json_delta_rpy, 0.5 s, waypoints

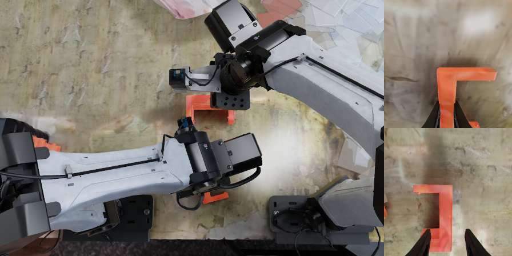R 238 -12 78, 7 33 -94, 100 1 8, 45. L 68 20 20, -1 0 -100, 26 -96 0, 18. Camera -1 -2 708, 25 6 -97, 1 -100 -6

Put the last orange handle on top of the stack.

{"right": {"position": {"x": 4.4, "y": -111.0, "z": 68.4}, "rotation": {"roll": -1.6, "pitch": 2.9, "yaw": -27.7}, "grip": 0.49}, "left": {"position": {"x": 48.9, "y": -5.2, "z": 60.6}, "rotation": {"roll": 0.0, "pitch": -1.7, "yaw": -28.1}, "grip": 0.00}}
